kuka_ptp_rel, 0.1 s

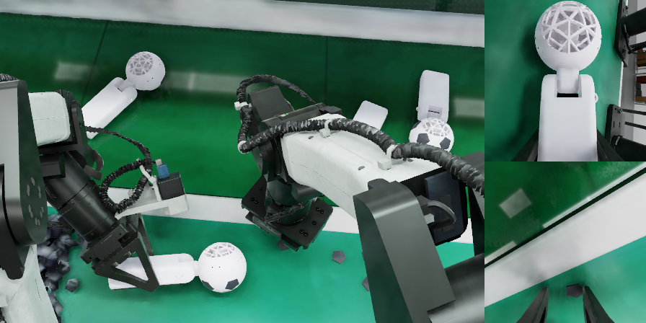R joints 27 106 66 -49 0 57, 287 -30 17, 1 1 -100, -51 -86 -2, 34. L joints 15 116 64 -81 31 87, 203 139 40, -43 -65 -63, -68 -22 70, 44. Camera -20 -5 709, 52 5 -85, 10 -100 0

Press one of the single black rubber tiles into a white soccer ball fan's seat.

R: PTP_REL {A1 0.08, A2 -0.56, A3 0.63, A4 -1.01, A5 0.12, A6 0.34}
R: GRIP(33.3)
L: GRIP(0.0)
